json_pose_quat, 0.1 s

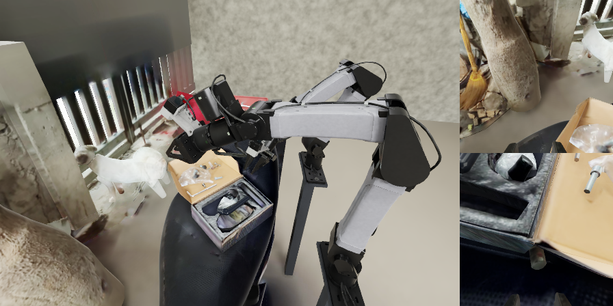R 245 -105 76, 50 51 -70, 84 -49 25, 28. L 434 96 276, 83 -25 -50, -30 -95 -2, 27. Camera 235 607 625, 9 -82 -56, -99 -11 0
{"right": {"position": [0.245, -0.105, 0.076], "rotation": [0.085, -0.774, -0.499, -0.380], "gripper": 0.028}, "left": {"position": [0.434, 0.096, 0.276], "rotation": [0.068, 0.857, -0.135, 0.493], "gripper": 0.027}}

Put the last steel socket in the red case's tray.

{"right": {"position": [0.255, -0.105, 0.080], "rotation": [0.076, -0.773, -0.488, -0.397]}, "left": {"gripper": 0.028}}
